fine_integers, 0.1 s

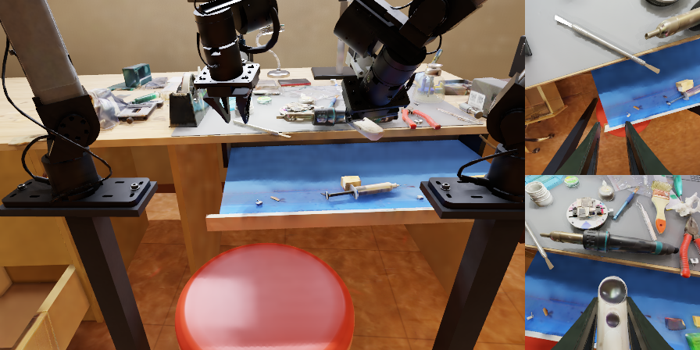R 207 -139 58, 67 13 -73, 22 -97 3, 36. L 186 90 68, 25 -9 -96, -20 -98 4, 34. Camera -414 1 270, 88 7 -48, 6 -100 -3
20674,-13911,5783,-28505,-3422,-11349,3605,18568,9034,6762,30319,-2979,4064,3407

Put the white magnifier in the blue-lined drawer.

17714,-8163,6245,-27879,-1778,-12045,0,24542,8372,7319,30724,3941,5476,3434
